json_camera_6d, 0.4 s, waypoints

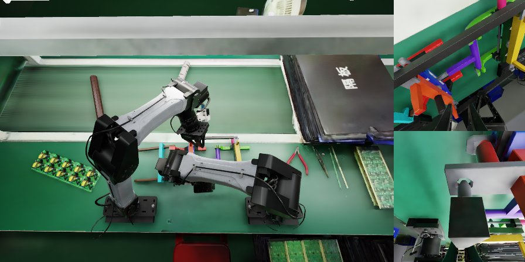R 57 178 667, 47 33 82, -3 -92 38, 9. L 10 51 678, 30 72 63, 85 9 -51, 21. Camera 773, -2 -38 -92
{"right": {"position": [0.057, 0.178, 0.667], "rotation": [-0.885, 0.201, 0.421, -0.027, -0.923, 0.385], "gripper": 0.009}, "left": {"position": [0.010, 0.051, 0.678], "rotation": [0.428, -0.689, 0.584, 0.853, 0.095, -0.513], "gripper": 0.021}}

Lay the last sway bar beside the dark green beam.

{"right": {"position": [0.056, 0.181, 0.675], "rotation": [-0.856, 0.221, 0.467, -0.026, -0.921, 0.388], "gripper": 0.000}, "left": {"position": [0.010, 0.051, 0.678], "rotation": [0.428, -0.689, 0.585, 0.853, 0.093, -0.514], "gripper": 0.022}}
